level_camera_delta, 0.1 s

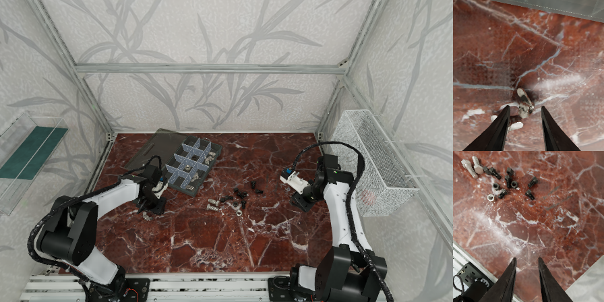R 247 734 377, -27 93 27, 72 1 70, 31. L -288 865 400, 3 99 12, 96 0 -27, 44. Camera 888, 0 77 64, 100 0 0

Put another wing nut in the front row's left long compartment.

R500500500500500500501 L501506503501500500501
